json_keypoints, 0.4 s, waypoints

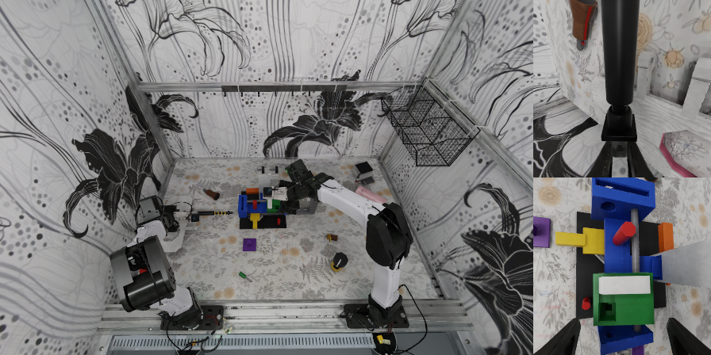R 379 5 140, 26 50 -83, 95 -1 30, 82. L 354 429 86, 67 0 -75, -75 -1 -67, 12. Camera -129 58 895, 64 0 -77, -1 -100 -1
{"right": {"points": [347.3, -54.3, 239.0, 330.3, 5.9, 124.5, 427.9, 4.5, 154.9]}, "left": {"points": [274.5, 428.5, 175.3, 342.6, 428.9, 75.2, 366.2, 429.3, 96.3]}}

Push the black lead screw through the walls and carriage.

{"right": {"points": [353.9, -43.5, 223.7, 332.7, 17.2, 110.2, 431.2, 19.2, 139.3]}, "left": {"points": [276.4, 414.6, 188.3, 355.3, 417.3, 97.4, 369.3, 417.5, 111.7]}}
